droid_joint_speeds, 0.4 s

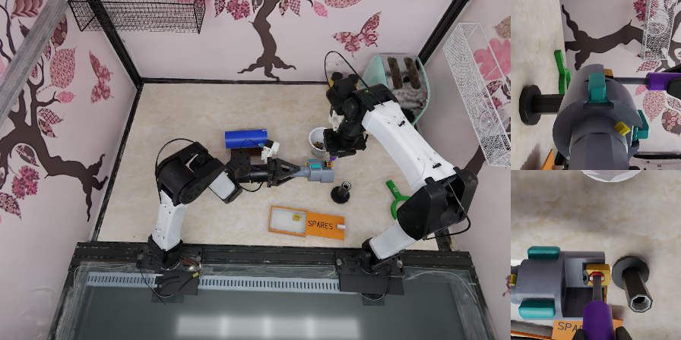R joints 24 93 90 -83 0 17, 277 -190 196, 6 3 -100, 8 -100 -2, 18. L joints -41 120 40 79 43 -87, 259 -79 114, 9 -100 -3, -4 -4 100, 34. Camera -130 20 875, 46 3 -89, 3 -100 -2

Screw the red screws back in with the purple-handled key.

[0.00, 0.00, -0.08, 0.07, 0.00, 0.00, 1.00, 0.00, 0.00, -0.01, 0.01, 0.00, 0.00, 1.00]
